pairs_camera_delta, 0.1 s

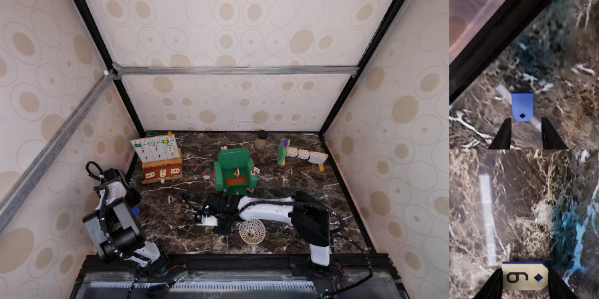R -26 339 833, -25 60 76, 2 -78 62, 45. L -421 255 865, -16 51 84, 68 -56 47, 34. Camera 884, 1 -64 -77

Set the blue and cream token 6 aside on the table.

R: position x=+0 y=+8 z=+4 rotation rx=-0.7 ry=-0.6 rz=-0.5 grip=-45 | L: position x=+0 y=+1 z=+0 rotation rx=-0.3 ry=+0.0 rz=+0.1 grip=+1
